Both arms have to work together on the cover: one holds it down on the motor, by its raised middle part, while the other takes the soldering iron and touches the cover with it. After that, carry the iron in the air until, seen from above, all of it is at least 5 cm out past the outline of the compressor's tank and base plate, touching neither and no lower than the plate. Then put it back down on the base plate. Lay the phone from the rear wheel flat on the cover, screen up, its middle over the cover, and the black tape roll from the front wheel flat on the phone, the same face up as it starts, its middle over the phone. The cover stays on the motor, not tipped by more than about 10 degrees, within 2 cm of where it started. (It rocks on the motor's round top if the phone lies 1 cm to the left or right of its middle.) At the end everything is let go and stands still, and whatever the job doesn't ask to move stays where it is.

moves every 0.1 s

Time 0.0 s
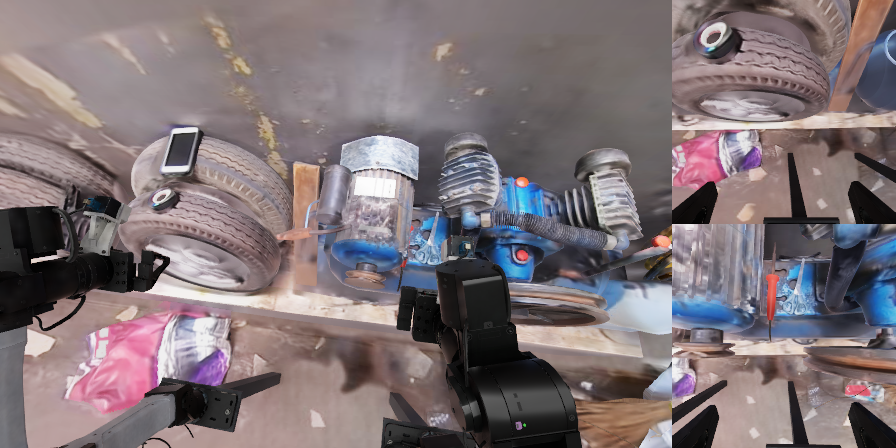C567 R535631274506588546599500488095 L402634294508589545599498486095

R500502504504502500486 L515497500503500499500
R500504508508504501486 L530495500506501499500
R501505510511505501492 L542492499509501498500
R502499508511505501500 L531490500509498498500
R502495511513506500500 L527488502510495498500
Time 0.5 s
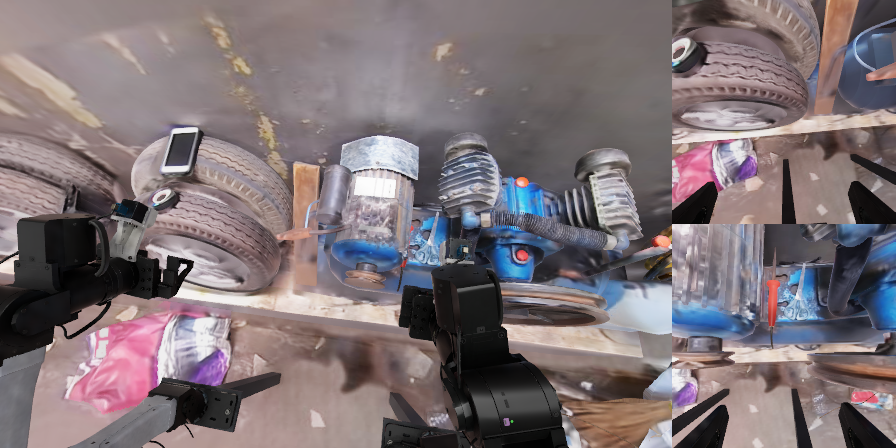C567 R534634276506586551599502485081 L415633293512586549598498479095

R502496513514507500500 L530489504511494498500
R503499514515508500500 L538490504511496498500
R504497512513507500500 L528490504510495497500
R504501510515508501486 L526488506511493497500
R503506508516508501486 L529488505512493497500
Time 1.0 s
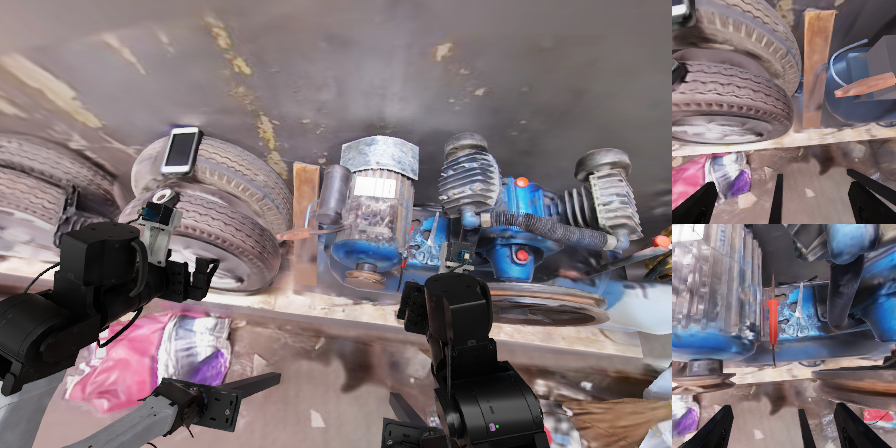C567 R534637279509579561598505480071 L429631293514581556598499478095

R502513506516509501493 L538487504513495497500
R503505508515508501500 L527488505511495497500
R503503511517509502484 L525488507511493497500
R503505511518510502484 L529490508511494497500
R502510509519510502492 L539490508512495497500
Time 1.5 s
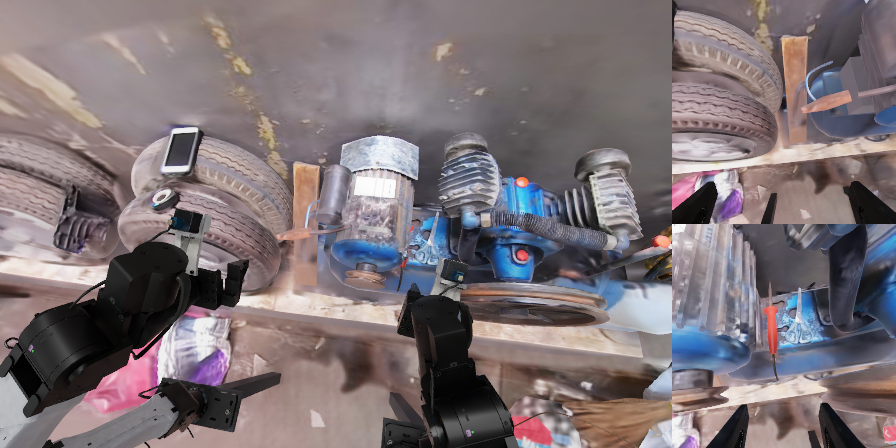C567 R534646279512570570596509474052 L444628292517574565597499476095

R503504509516509502500 L530491508510495497500
R504501511518509502484 L529490510511494497500
R503501512520510503484 L531488510512494496500
R501507511521510503492 L541487509513496496500
R502501510518509503500 L532487509511496496500
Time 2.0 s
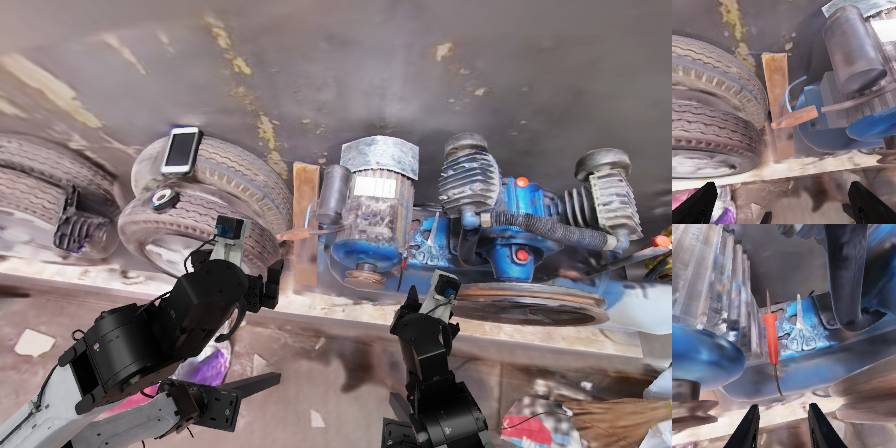C567 R533655281516560579594514470037 L459629292517568571597501475095

R502499511518509504495 L531486511511494495500
R502500511520509504495 L533484511512493495500
R500508509520508504500 L541484510512494494500
R501504507517507504500 L532487509510495495500
R501499509517507504500 L531488510510494495500
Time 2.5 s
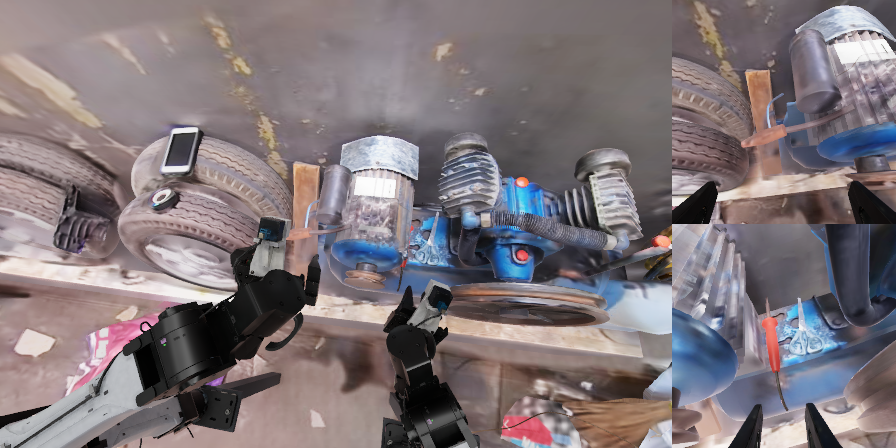C567 R532663282520549585592521467032 L474629294517562577597502477095

R500498511518507505500 L533487510510494495500
R499507510517506504500 L542487510511494495500
R500506508513506504500 L533490508509495496500
R499501508514505504500 L532492509509495496500
R498497510515504505500 L533490509510495496500
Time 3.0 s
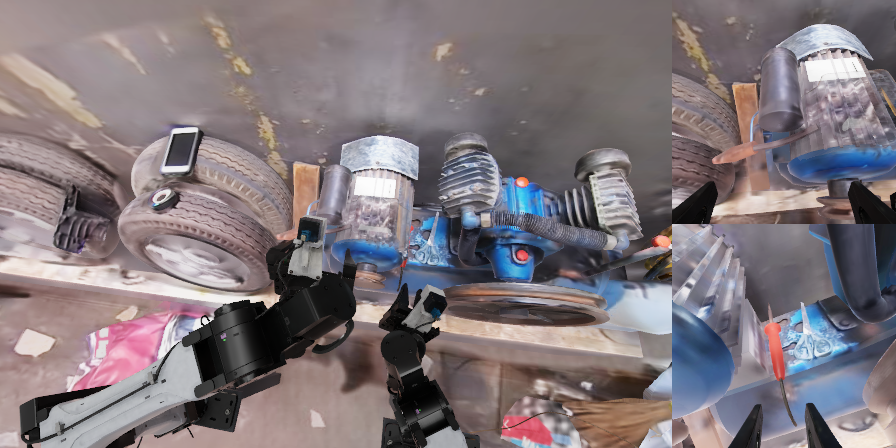C567 R531669285521539590590527467032 L488629296516555582598502479095

R498504509514504504500 L541489510511495495500
R499502507512504503500 L533491507509496496500
R497499509512502503500 L532494507509495496500
R496497511513500504500 L533492508509495496500
R495501511512499503500 L539490508510495495500
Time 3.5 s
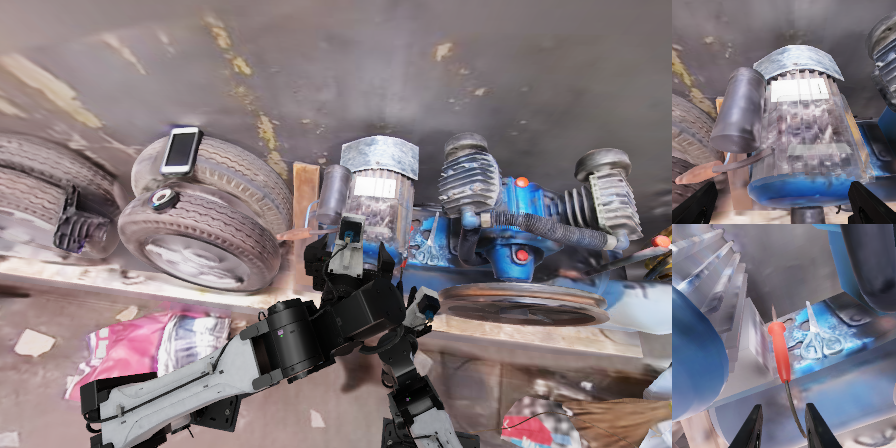C567 R529676287521532592590531468032 L503629299516548586598501481095

R496500508510499502500 L533493506509496496500
R497500508507499501500 L518495504506496498500
R499502508505499501500 L505493502505496498500
R501508506502499499500 L500489502504497498500
R502510505500499498500 L499491501503497498500
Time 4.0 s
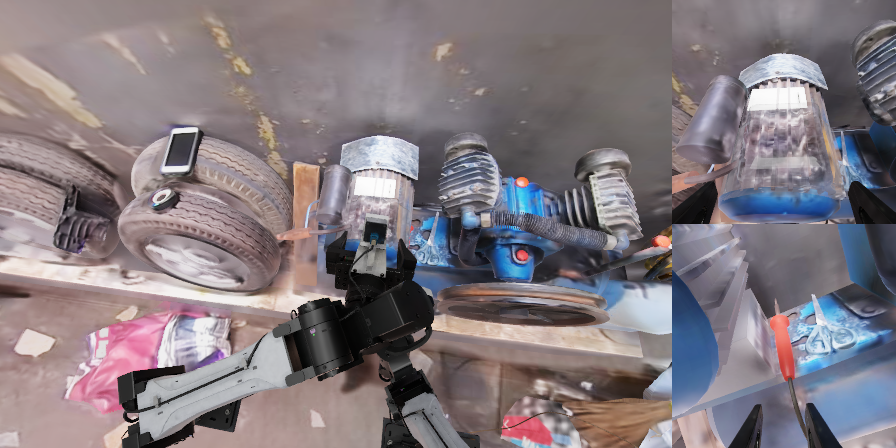C567 R528681290520530593590532471032 L510630300515544588598501482095

R503508504 L500492501503497498500
R503506503501500499500 L500492501503498498500
R502505503500500499500 L500495500502498499500
R503505502
R503505502500500498500
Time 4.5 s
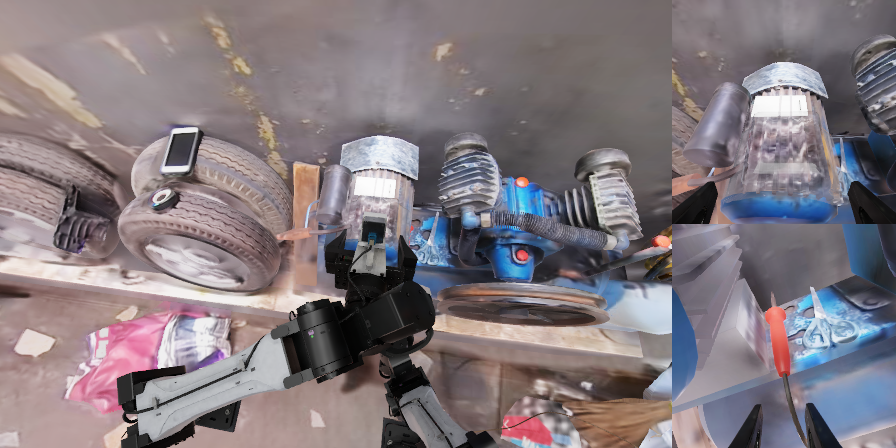C567 R528685291520532593590531470032 L510627300515541590599499484095

R503507502 L501502500
R503503502 L500503500
R503500501 L500502500
R503497500
R503498500
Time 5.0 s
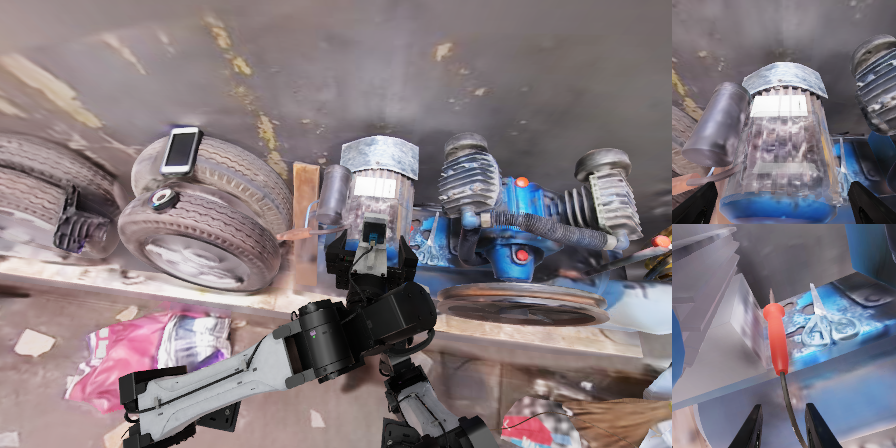C567 R528686292520532593591530471032 L510627300514541590599500485095

R503499499
R503500499
R502500499
hold
hold
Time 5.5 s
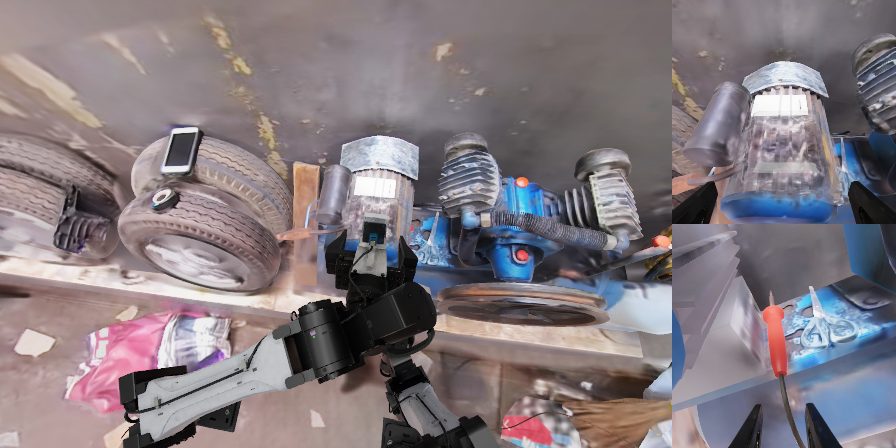C567 R529686291520531593591530471032 L510627300514541590599500485095

hold
hold
R498504502496495499500 L501501510
R496508504492491497500 L502501519
R493511505490486496500 L503501527
R488509506489483496500 L503501533
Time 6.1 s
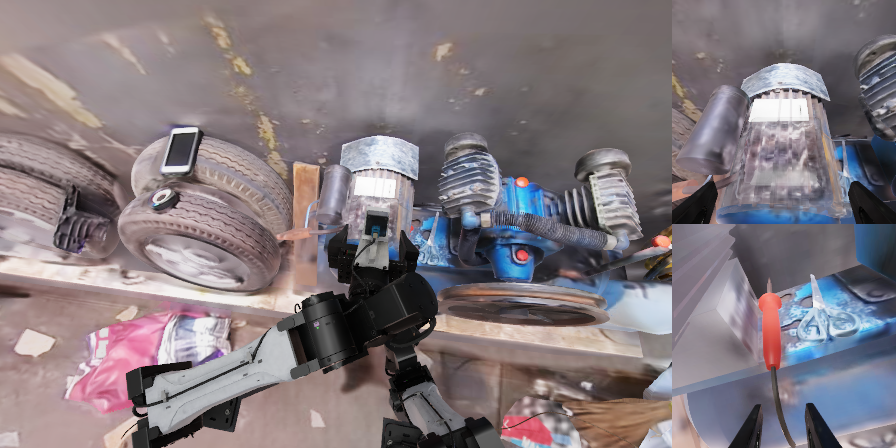C567 R530689292515537592593525475032 L510628304513542590599500486095

R489503511490481497500 L502500524
R490500515490480497500 L503498513
R497493519493483498500 L504502505500503499500
R500489521495486498500 L504506503500503499500
R497490515497489499500 L504511503
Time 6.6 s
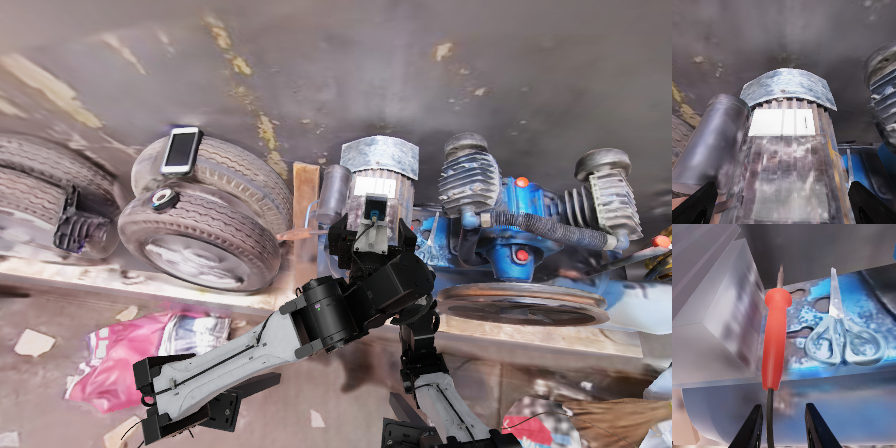C567 R532689298503546589597520487032 L510630309512542590599501486095

R493491509499491500500 L502515502
R494494510499494500500 L501511502
R497493517500497500500 L500506501501502497500
R499492523 L499497501501502496500
R501495525 L498490500502502495500
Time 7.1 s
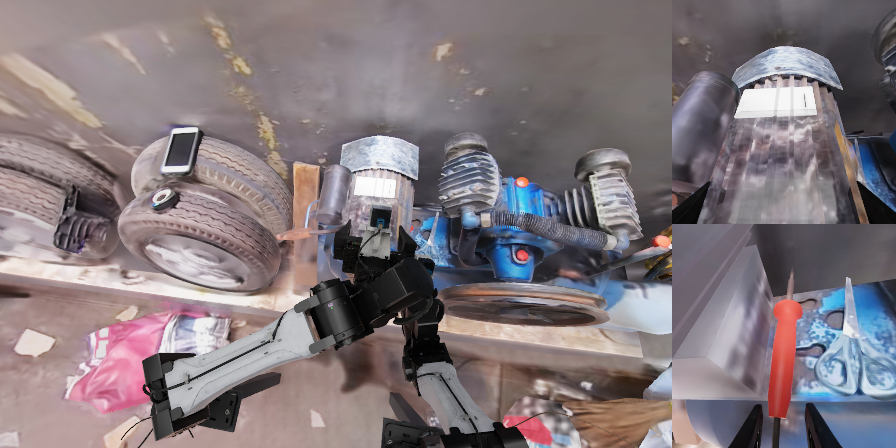C567 R532688303499547588598519491032 L512638309512543589599504485095

R502497523 L498486500501502495500
R502496523 L497487500501502496500
R500495518 L497487500501501496500
R499496511 L497487500501501496500
R498497506 L496488500501501497500
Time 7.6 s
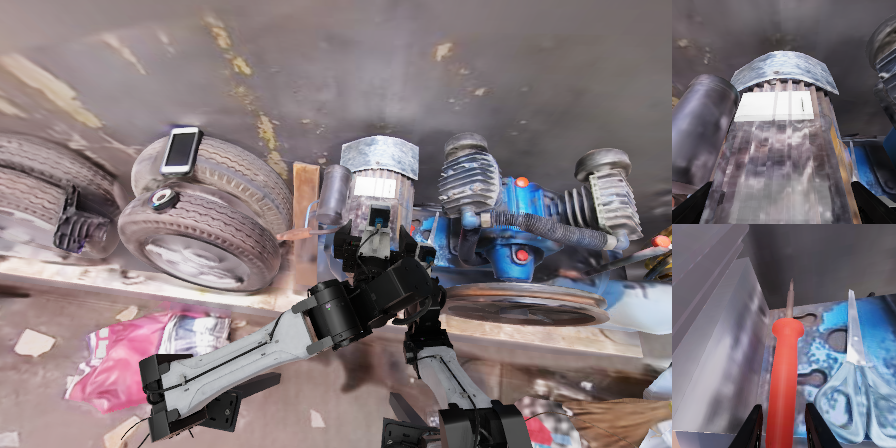C567 R533688309499546589598519491032 L512637309514542590599501485095

R497496505501499501491 L496491500501501498480
R496494506502500501491 L497496501500500499480
R495497506 L499501502500500500489
R495500506 L500504502499500501492
R497500506 L501504501499500501492
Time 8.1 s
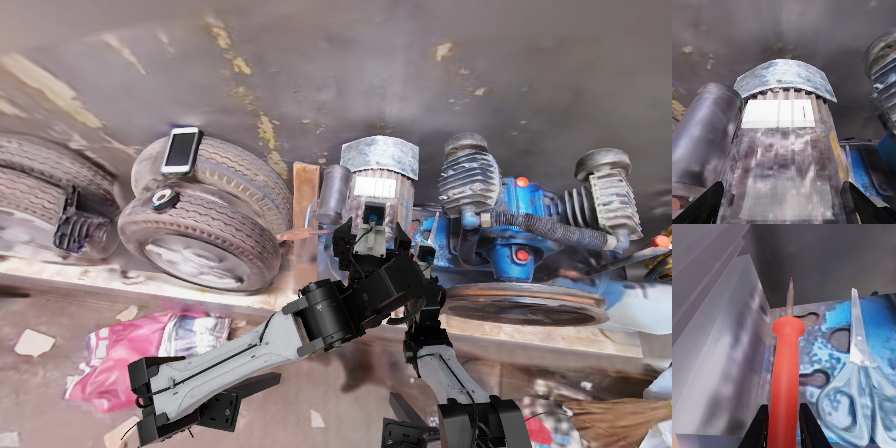C567 R533689309498546589598519492024 L511634309515541590599499484083

R498500505501501501500 L501505500500500501492
R498501504 L501506500
R497504503500500501500 L501507500
R497505502 L501505500
R497505501 L500505500
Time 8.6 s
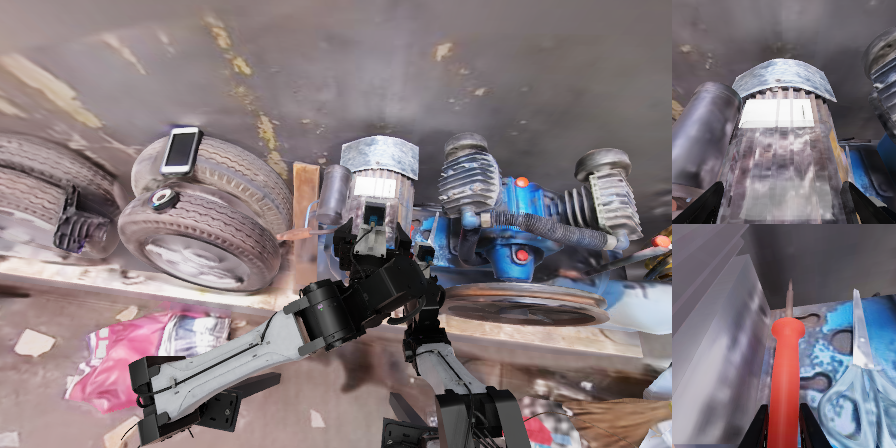C567 R533690310498545589598520493024 L511635310515541590599498484083

R497505500 L499505499
R497505499 L499505499
R498505499 L499505499
R498505499 L499505499
R498505499 L499505499
R498504499 L499504499
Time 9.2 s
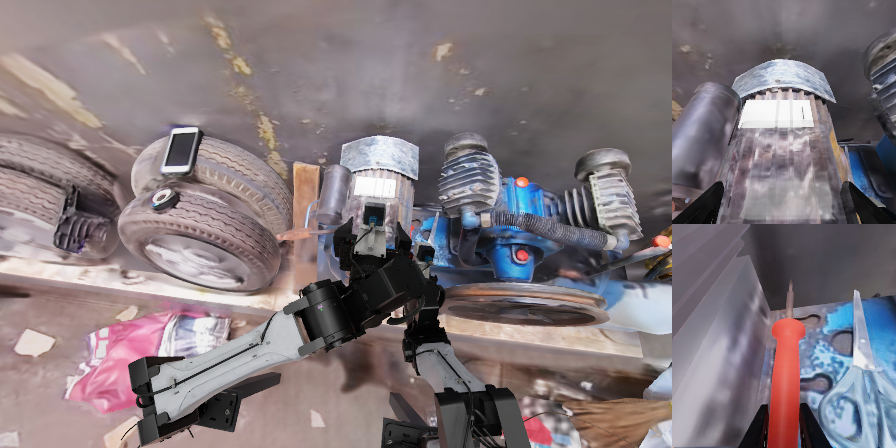C567 R533690310498544590598520493024 L511635310516540590599498484083

R498504499 L499504499
R498504499 L499504499
R498504499 L499504499
R499504498 L499504499
R499504498 L499504499
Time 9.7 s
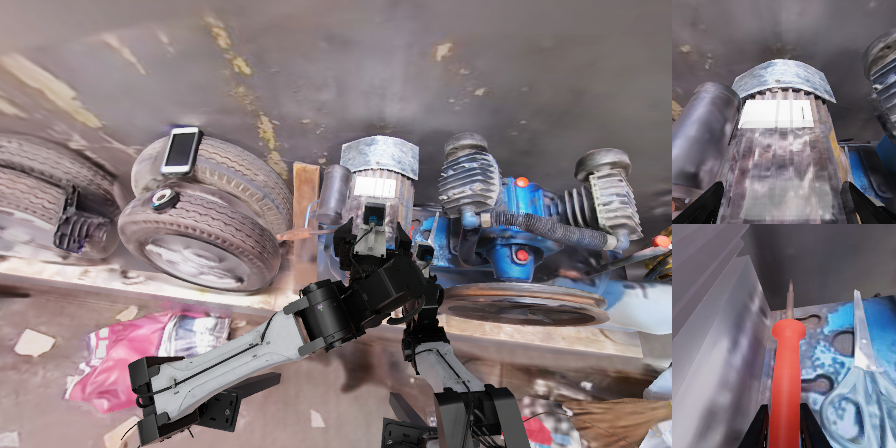C567 R532690310498545589598520492024 L511635310516540590599498484083

R500504498 L499504500
R500504498498500500476 L499504500
R500504498498500500476 L499504500
R499504498498500500480 L499504499
R499504498498500500480 L499504499
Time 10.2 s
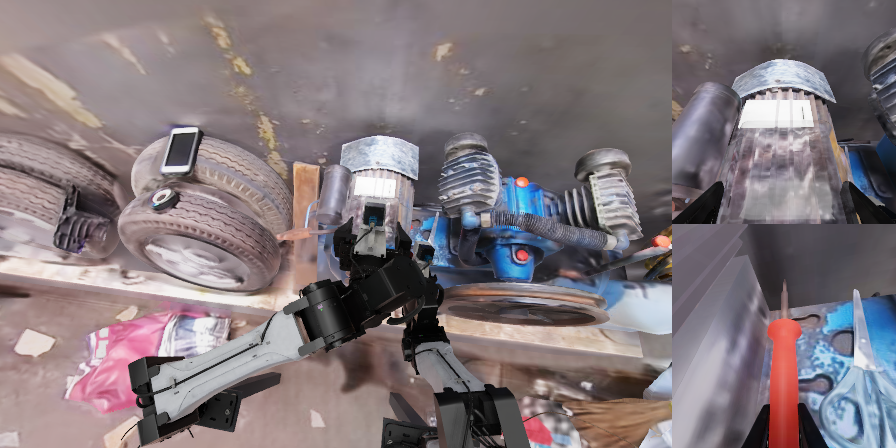C567 R533690310499545589598520491020 L511635310516540590599498484083

R499504498498500499480 L499503500
R499504498 L499503500
R499503498 L500502500
R499503498 L500502500
R499503498 L499502500
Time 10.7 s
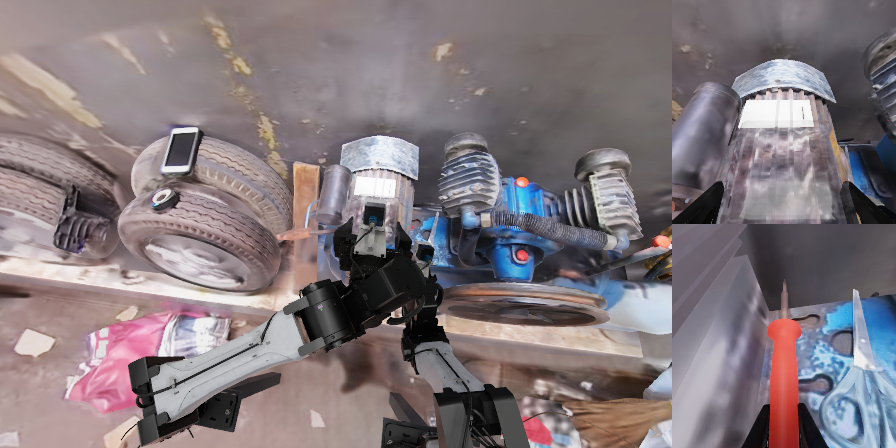C567 R533690310499545589598520491020 L511635310516540590599498484083

R499502498 L499502500
R499502498 L500502500
R499502498 L500502500
R499502498 L500502500
R499502498 L500502500
R499502498
R499502498
R500502498 L500502500
R499502499
R503496493503506503490
R507490488507513505490
R508488481509517506490
R511485478510520506490
R514485475511522506490
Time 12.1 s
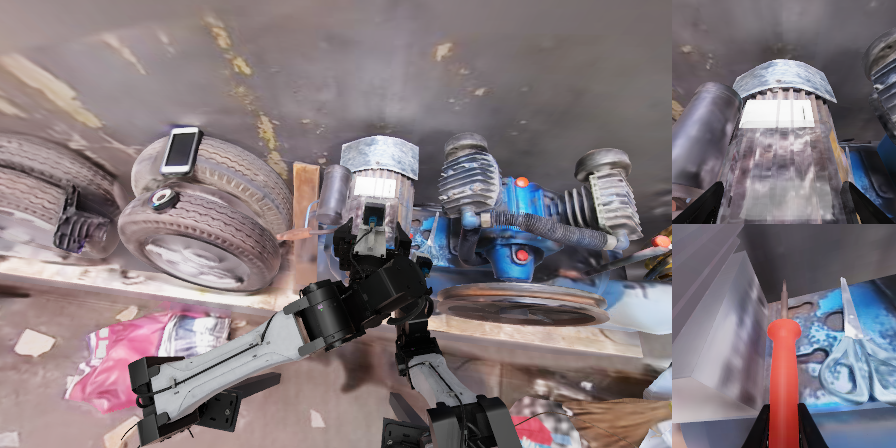C567 R531690304506543590596523482020 L511635310515540590599498484083

R516483473511524506490
R517481469511525505490
R518479467511526504490
R517473466512525503490
R515467466513525503490
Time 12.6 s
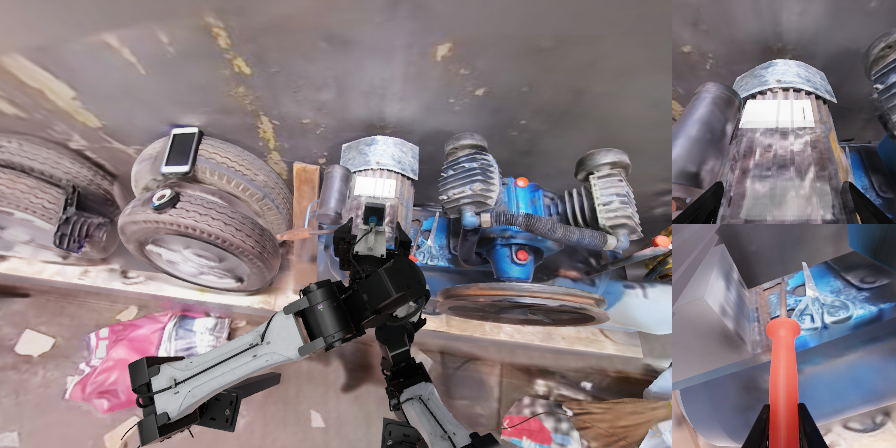C567 R530690288522543588591524466020 L511635310515540590599498484083

R513458469514522503490
R510450473517519503490
R510448477517516503490
R510452477515513501490
R511455478512510500490
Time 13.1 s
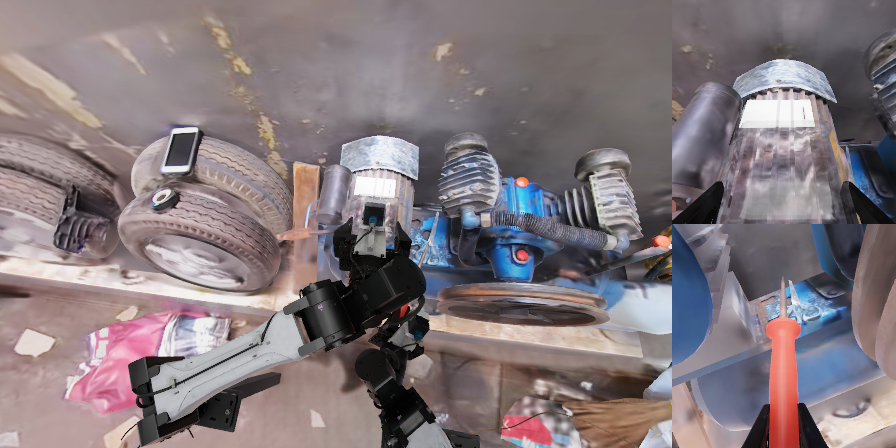C567 R527680276529537588589523461020 L511635310515540590599498484083

R509454480510506499490
R505451483509501498490
R500446486508496497490
R498437489509489498490
R498430491509485498490
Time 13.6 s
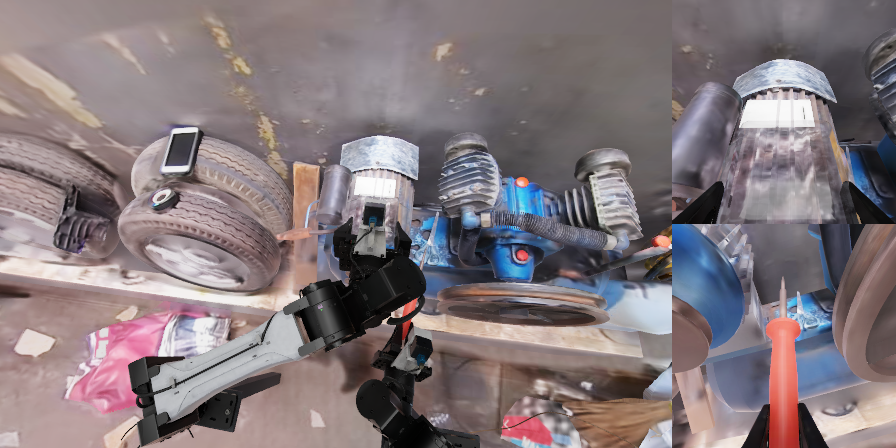C567 R526668266521535591594517472020 L511635310515540590599498484083

R500429496509483499490
R500431500508482499490
R503440504507484499490
R501444505508484500490
R498445506509484501490
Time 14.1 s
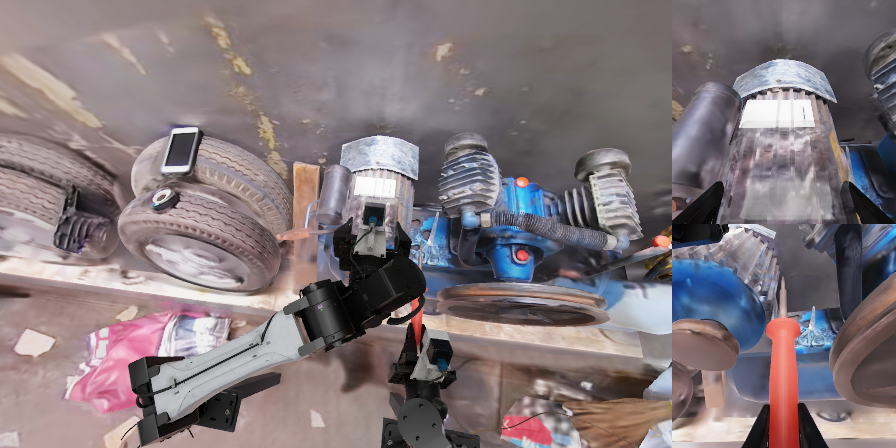C567 R529655264505539592599512489020 L511635310515540590599498484083

R497443508511484501490
R497441509513484502490
R497441511514484501490
R497441512513483500490
R497440513514483499490
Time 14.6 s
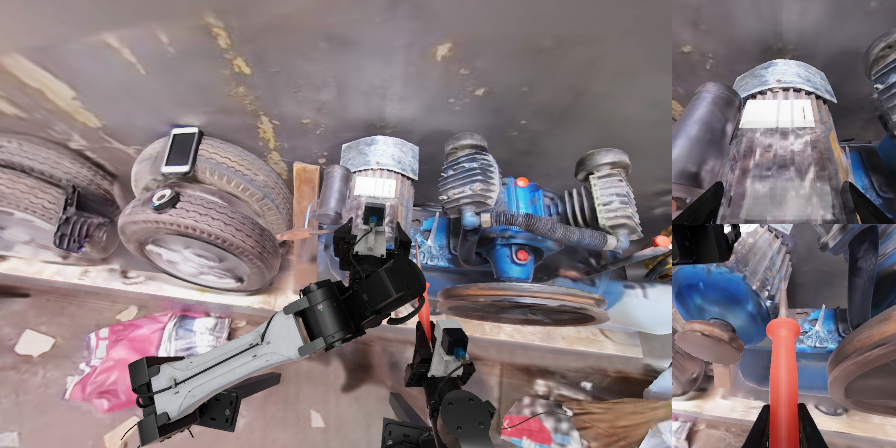C567 R532650265493547588599511502020 L511635310515540590599498484083

R498439514514482497490
R498440514515480495490
R500440514514479494490
R502441515513478492490
R506439517512477491490
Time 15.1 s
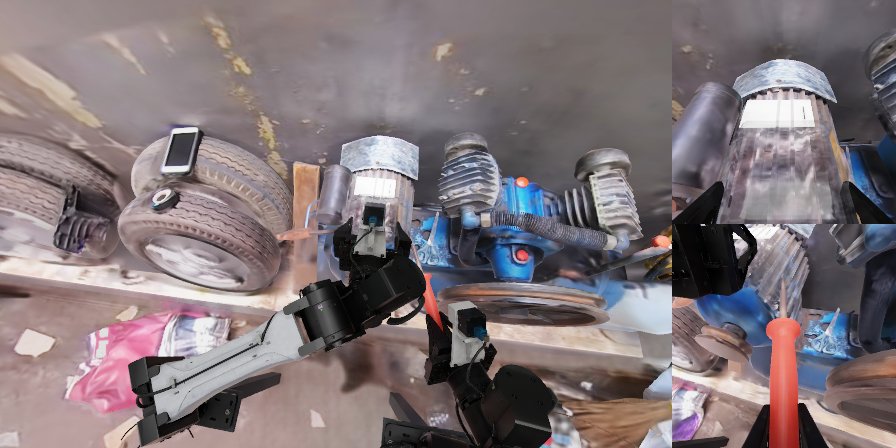C567 R535642268477553581597513519020 L511635310515540590599498484083

R509439520511476490490
R511441521510476489490
R510444520510476489490
R509449518510477489490
R508452515510478489490
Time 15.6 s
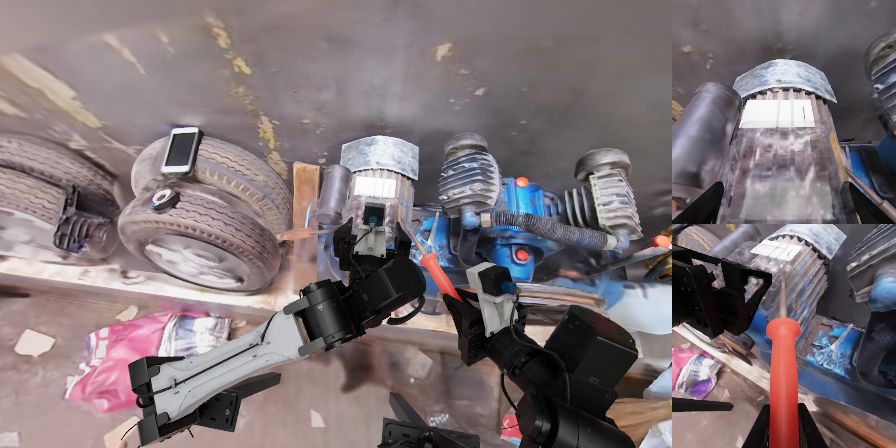C567 R540630275460561569590513541020 L511635310515540590599498484083

R508456514509480490490
R509460514508481491490
R511460519511483490490
R513458524513485490490
R507470523514487491490
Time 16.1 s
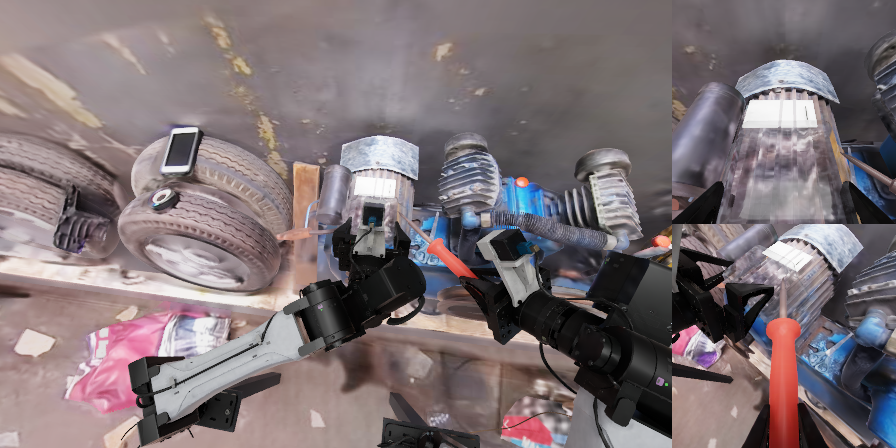C567 R545622282453568556582510556020 L510635310514540591599499485083

R501481521514489492490 L502501500
R499489514512492493490 L502501500
R501492513512495494490 L502501500
R501495514512495494490 L502500500
R500498514512495495490 L502500500
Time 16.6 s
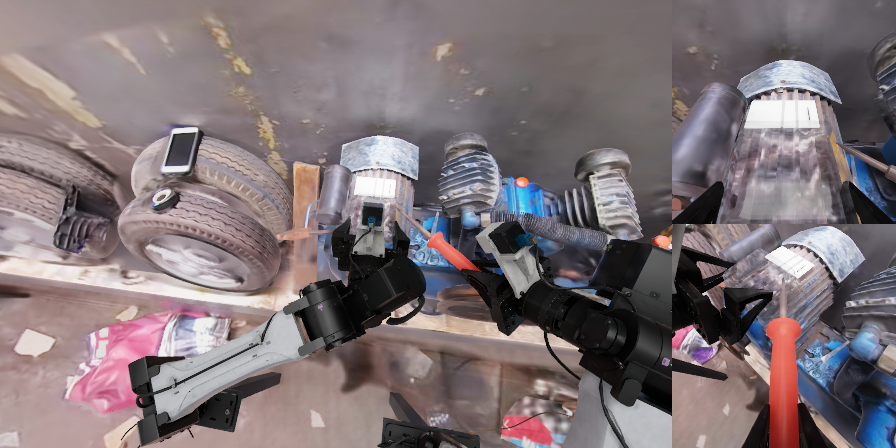C567 R545623283451567556579507561020 L510635310513540591599499486083

R500499511511496495490 L503500499
R500500510509497496490 L503500499
R500501509508497496490 L504500500
R500503508506497496490 L503500500
R500504508506497497490 L504500500
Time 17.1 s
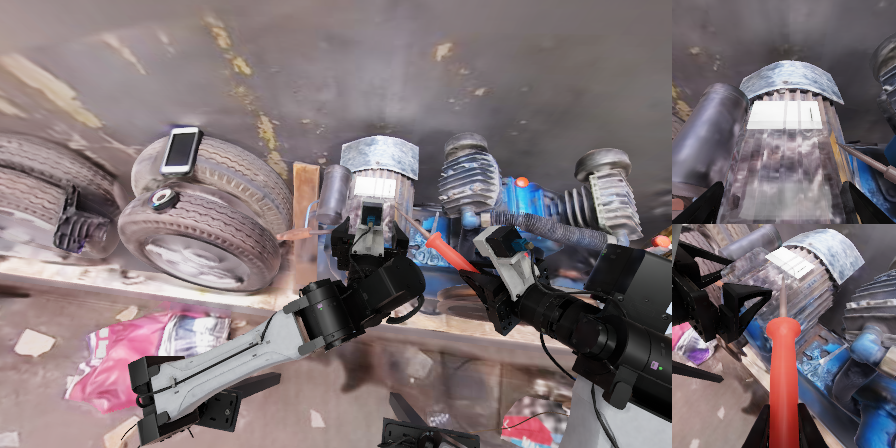C567 R545624284452566557579504561020 L510634310513540591599500486083

R500502508505497497490 L504500499
R500501508505497497490 L504500499
R500500508505497497490 L504500500
R500500508505497497490 L504500500
R500499508505497497490 L504500500
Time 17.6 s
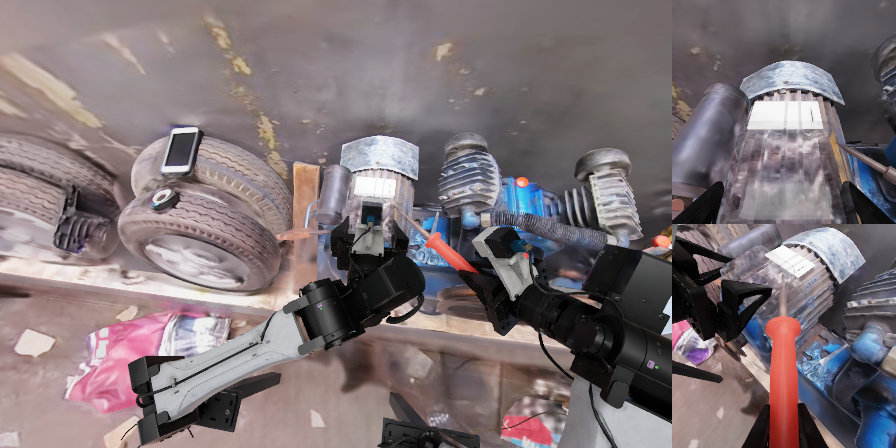C567 R545625284452566558579504562020 L509634310512540591599500487083

R500499507505497497490 L504500500
R500498507505497497490 L504500499
R500498507505497497490 L504500499
R500498507504498497490 L504500499
R500498506504498498490 L504500499
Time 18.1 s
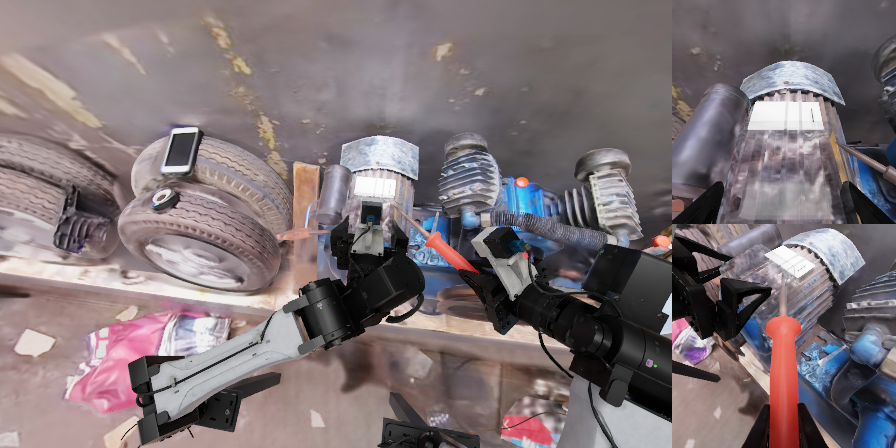C567 R545625284452566558578503562020 L509634310512540591599500487083

R500498506504498498490 L504500499
R499498505503498499490 L504500499
R499498505503499499490 L503500499
R499498505503499499490 L503501499
R499498505503499499490 L503501498
R499498504503499499490 L503501498
R499498504503499499490 L503501498
R499498504503499499490 L503501498
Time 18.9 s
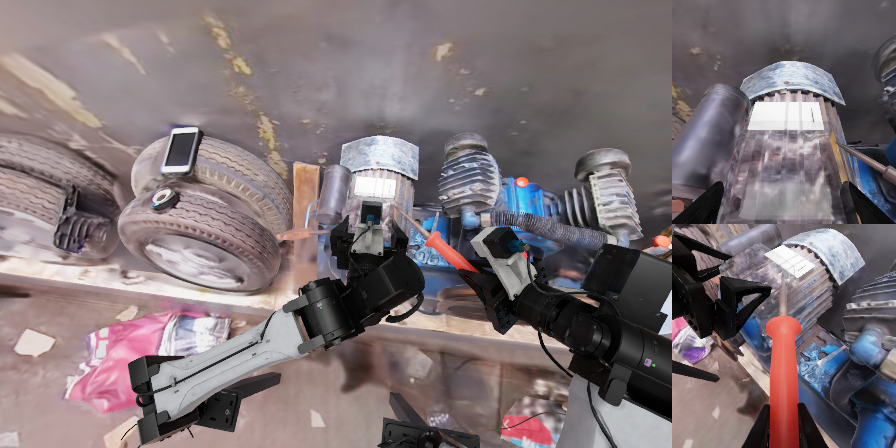C567 R545625284452566558578502563020 L509634311512540591599500487083

R499497504503499499490 L503501498
R499497504503499499490 L503501498
R500489501504500502490 L502501498
R501480498506501504490 L502501498
R508472499509504502490 L502501498
R515465500511507501490 L502501498
R517468487513511495490 L502501498
R519475475513514490490 L502501498
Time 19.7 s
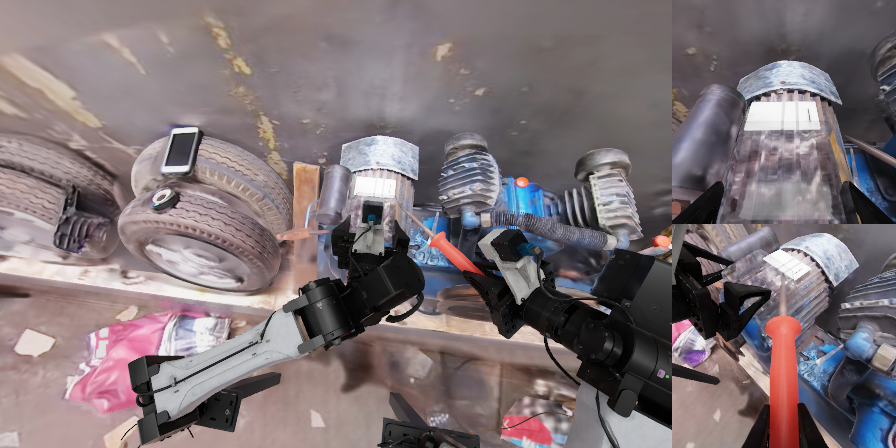C567 R546623283452565559579502561020 L510635310514540591599500485083

R516480476512513490490
R516482472511514487490 L500500499500500500514
R518488471509515485490 L500500499500499499512
R520494473507516485490 L499498500500499499509
R518495470506516484490 L493486504503495496500
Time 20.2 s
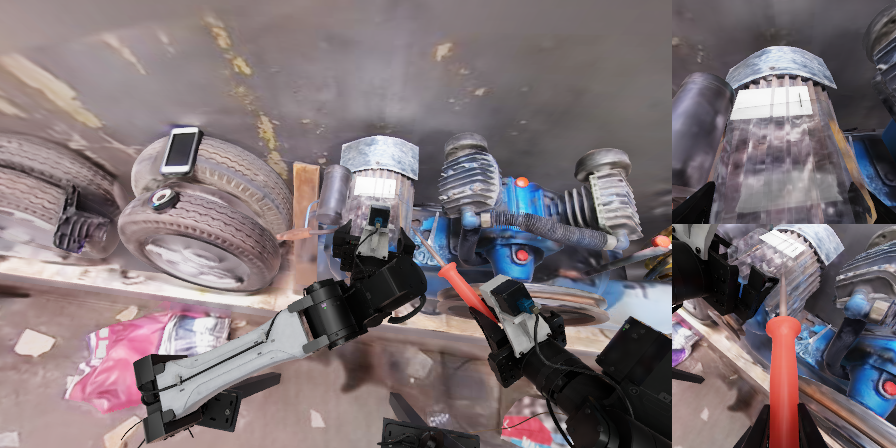C567 R547624268468567567586491550020 L512638309516544588598503481094

R516497468504516483490 L493487503503495496500
R516500467502516484490 L493487503503495496500
R512506466498517486490 L494488503503495496500
R510512467494518488490 L494488503503496497500
R510509476495515490490 L495489503503497498500
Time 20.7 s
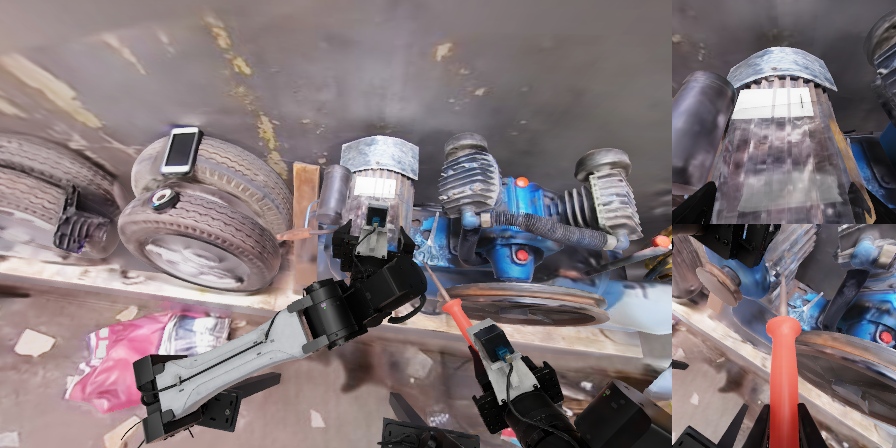C567 R546630254485575565590482541020 L512638309516544588598500482094

R504512483492514495490 L495490503503498499500
R498516487490513498490 L495490503503498499500
R501512493492512499490 L496491502503498499500
R500511490492513500490 L496491502503498499500
R498510488493513502490 L497491502503499499500
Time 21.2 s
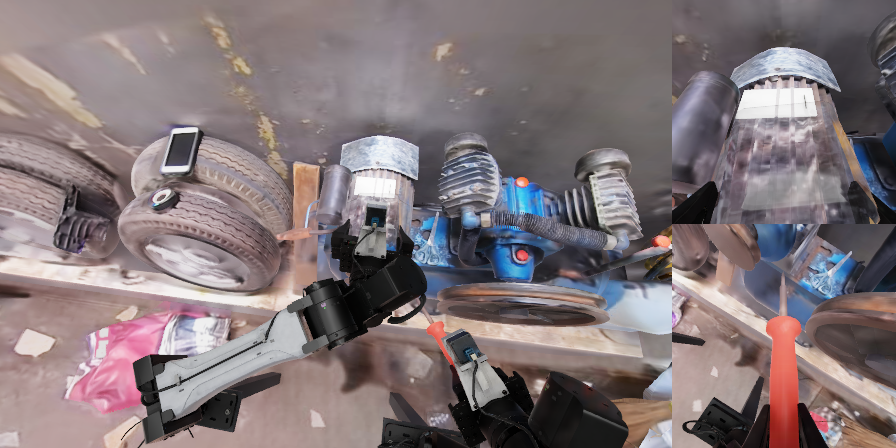C567 R540639247486586550590491542020 L511638309514543589599501484094

R494510488494511502490 L498491502
R495509487494511503490 L499485500
R496506486496510502490 L500478498
R501500492500510501490 L500472497
R505496498503509500490 L500468496
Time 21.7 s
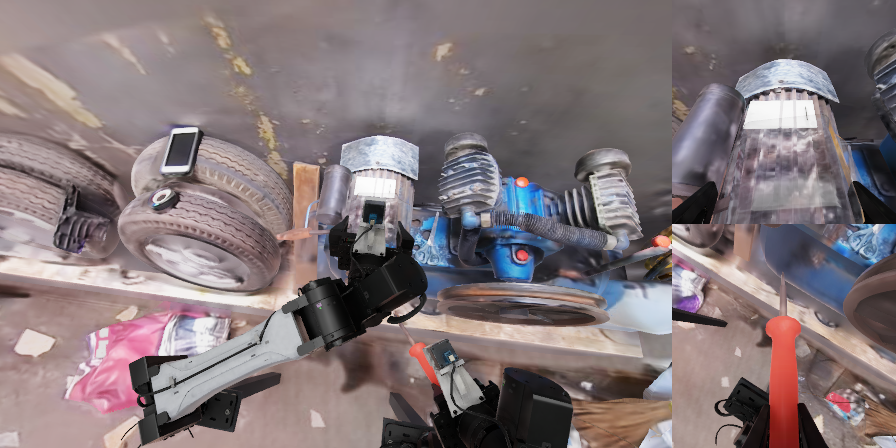C567 R534646240481591536591503541020 L510632310514541590599499485094

R508491505506509498490 L499473493
R509490507507508498490 L500481491
R509490508507508498490 L502490491498501504500
R509490509507508497490 L503496491498501504500
R508490509507506497490 L503502493497501504500
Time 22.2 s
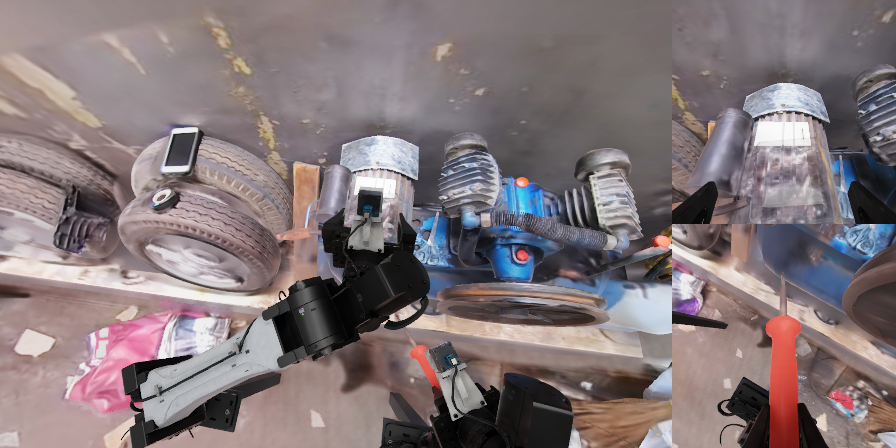C567 R535646239482591537592503538020 L509621308515539591599497485094

R507491508507504498490 L503504493497501504500
R505492507505502498490 L504501494498501503500
R503494505504501499490 L504500494
R500496503 L505500494
L505502495
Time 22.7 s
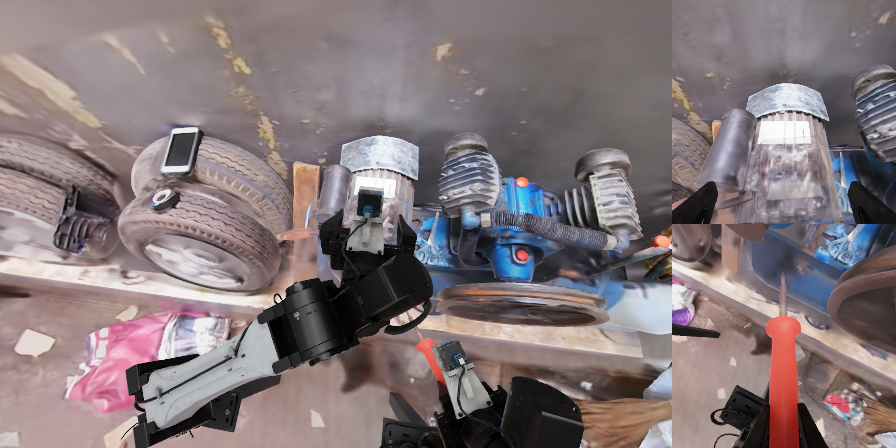C567 R537644241486589542594499534020 L509618306515540590599498485094

L505505496
L505507497
L505507498
L506506498
L506506498
